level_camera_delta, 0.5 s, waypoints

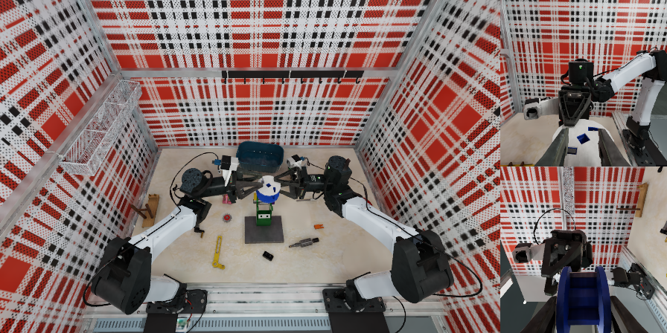R 87 577 408, -100 -1 -1, -1 100 2, 47. L 23 529 386, 98 -18 6, 6 -5 -100, 29. Camera 895, 0 77 64, 100 0 0

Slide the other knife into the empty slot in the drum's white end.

R500505497498498499487 L414555536449459503501
